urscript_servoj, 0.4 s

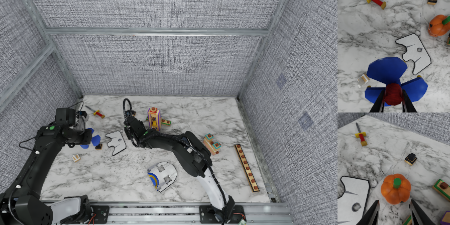R joints 52 128 92 1 18 9, 419 144 93, 73 42 -54, 52 -85 3, 44. L joints 6 69 62 -55 3 5, 289 322 177, 47 0 -89, 0 -100 0, 24. Camera -128 -60 869, 64 -1 -77, 0 -100 1
servoj([0.9057, 2.2261, 1.6109, 0.0257, 0.3179, 0.1658]) # right
rq_move(134) # right
servoj([0.0983, 1.2044, 1.0856, -0.9644, 0.0463, 0.0832]) # left
rq_move(190) # left

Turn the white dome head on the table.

servoj([0.9160, 1.9710, 1.6299, -0.4124, 0.2741, -0.0866]) # right
rq_move(133) # right
rq_move(255) # left
